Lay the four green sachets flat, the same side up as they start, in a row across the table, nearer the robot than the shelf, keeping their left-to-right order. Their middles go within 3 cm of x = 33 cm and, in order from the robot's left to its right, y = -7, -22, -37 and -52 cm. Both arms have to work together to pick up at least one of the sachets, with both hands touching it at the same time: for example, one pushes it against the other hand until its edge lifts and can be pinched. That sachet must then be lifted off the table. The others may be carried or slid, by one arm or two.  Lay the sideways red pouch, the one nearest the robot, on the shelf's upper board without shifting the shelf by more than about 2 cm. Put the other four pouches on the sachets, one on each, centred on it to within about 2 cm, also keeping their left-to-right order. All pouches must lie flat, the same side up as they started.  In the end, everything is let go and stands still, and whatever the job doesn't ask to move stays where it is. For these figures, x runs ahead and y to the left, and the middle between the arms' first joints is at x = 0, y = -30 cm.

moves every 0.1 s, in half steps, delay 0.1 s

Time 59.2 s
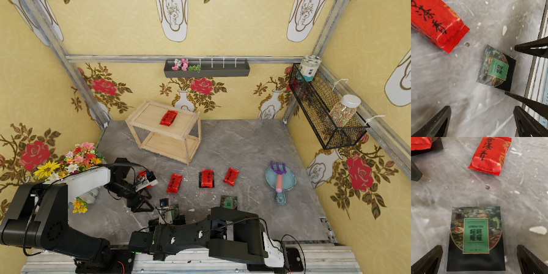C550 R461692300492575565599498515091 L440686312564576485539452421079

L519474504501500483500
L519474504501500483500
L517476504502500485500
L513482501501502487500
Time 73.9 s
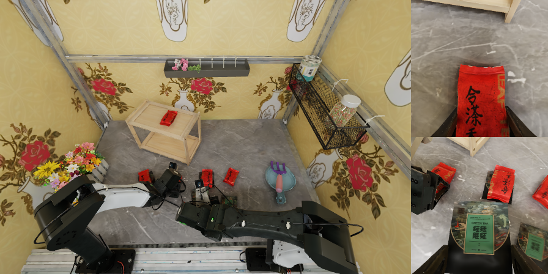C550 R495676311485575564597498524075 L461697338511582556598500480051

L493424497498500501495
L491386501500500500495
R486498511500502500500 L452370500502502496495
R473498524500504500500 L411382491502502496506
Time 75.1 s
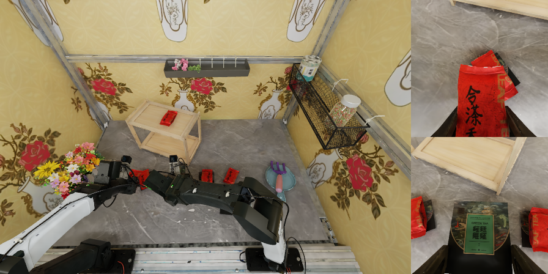C550 R465673337490573567599504510075 L416677333505583556599502488051

R495612515494512487500 L473496487501522494500
R506606506496512491500 L484496489504520495500
R509586504498508494500 L499494491504518495500
R511574502501506494500 L505492492504514495500
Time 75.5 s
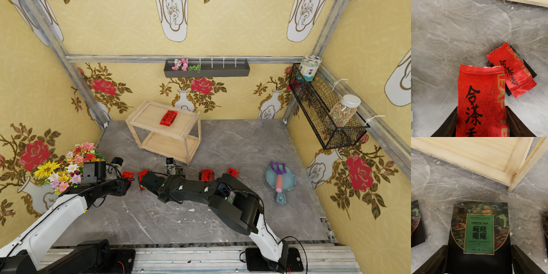C550 R461686340496576565600500506075 L408678331507584554599502484051

R514564500501506494500 L509490496504512495500
R518556498500506493500 L511490498504510495500
R518548498500506493500 L511490498506508494500
R519542497499504491500 L509488499506506494500
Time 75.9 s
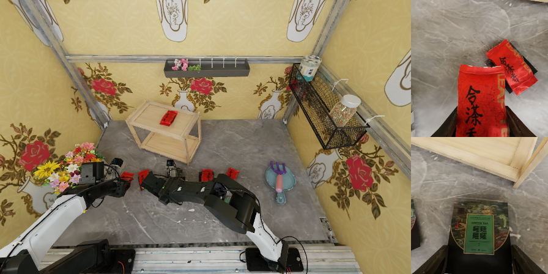C550 R460690340495575566600503505075 L408678331509584554598502480051

R521542496498504489500 L509488499506506494500
R523544495500504488500 L509488499504506495500
R524544497500504488500 L509488499504506495500
R524544497500504488500 L509490499504506495500
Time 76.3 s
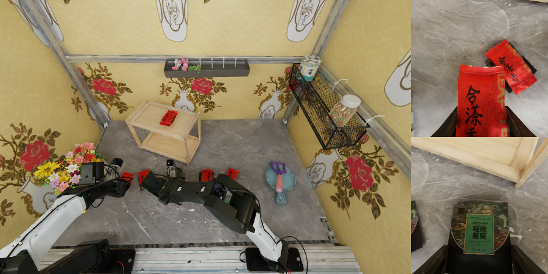C550 R460690341494575566600503505075 L408678331509584554598502480051

R524542497499504487500 L508488502506506494500
R523542495499504487500 L508488502506504494500
R523542495499504487500 L508488502506504494500
R524542497499504487500 L508488502506504494500
R524542497499504487500 L508488502506504494500
R523540495499504487500 L508488502506504494500
R523540495499504487500 L508488502506504494500
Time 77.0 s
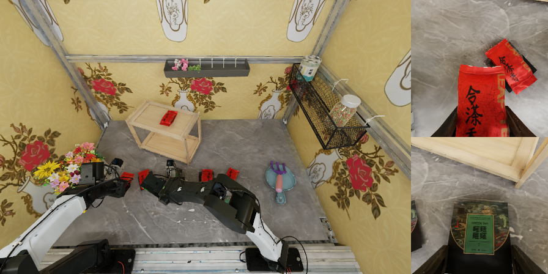C550 R460690341494575566600503505075 L408678331510584554598502480051

R523540495499504487500 L507490500504504495500
R524540497499504487500 L506494501
R524540497500504488500 L504498500
R521536496498504489500
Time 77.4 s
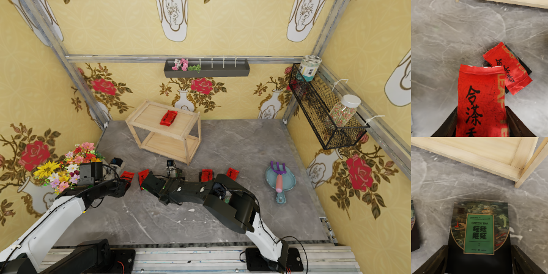C550 R460691341495575566600502505075 L408677331512582555598500479051

R518528495499504491500
R517526496499504491500
R517526496499504491500
R517526496499502491500
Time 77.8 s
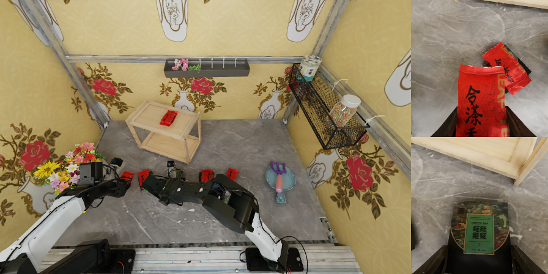C550 R461692341496575566600502505075 L409677331512582555598500478051

R517524496499502491500
R517524496499502491500
R517524496499502491500
R517524496499502491500
R517524496499502491516
R517522496497502492516
R514516496498502494510
R508506497
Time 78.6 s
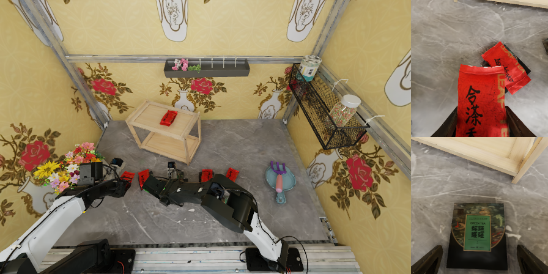C550 R462695340498575566600499504091 L409677331513582555598500478051

R504486500
R504470500
R504430500497506499500
R499390503497510502500
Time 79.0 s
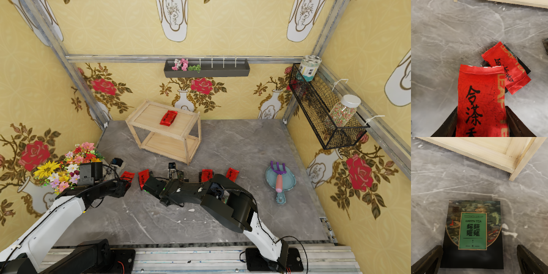C550 R464695340501576565600496504091 L409677331513582555598500478051

R520354506494516509500 L512498504
R554338506491522508500 L526498507500498500500
R611372503485526507500 L555498515500492500500
R640410503484528508500 L573496522501486502500
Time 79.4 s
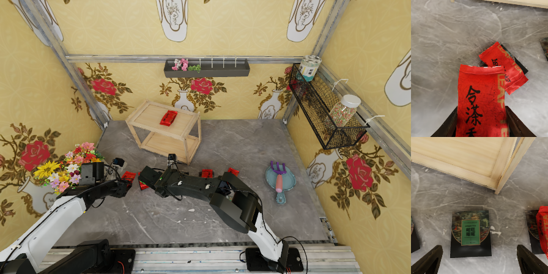C550 R469676343506577563600498494091 L413677331514583554597499476051

R659462496478526507500 L596494536503478501500
R659496493478524507500 L608490550506468501500
R648512493478522510500 L624480563510462501500
R638510497483522514500 L631476571512456500500
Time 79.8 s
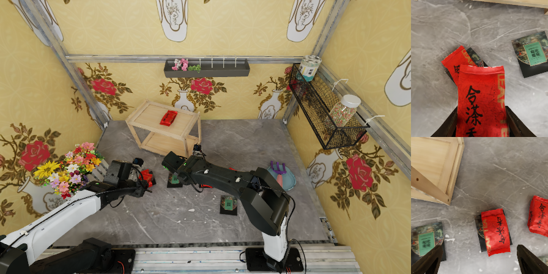C550 R494673344516582555598495479091 L431680332514585550597499474051

R620504502486520519500 L622484569513454499500
R608502505489516519500 L614496563513454499500
R589508505490512518500 L587524551513458499500
R574516505491508515500 L567544542512462500500
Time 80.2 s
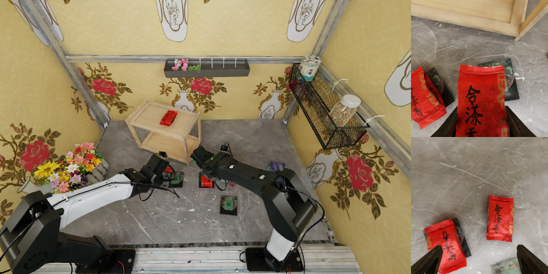C550 R522678345523587543592494462091 L456680340507585552599500487051

R547526503493504514500 L535556532512468500500
R528534503494502513500 L517558527512474500500
R502530503499500513500 L506544525513480499500
R489530505499500513500 L502540518512486500500
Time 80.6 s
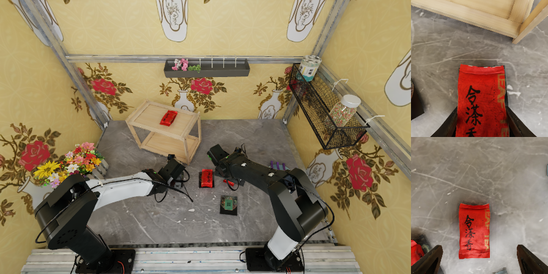C550 R531684345525589538590494456091 L461689342502585553600500496051

R482522505500498512500 L498532511509490504500
R482518502499498510500 L495524508508492505500
R483510499499496510500 L494516506508492505500
R483502499499496510500 L493512504508494505500
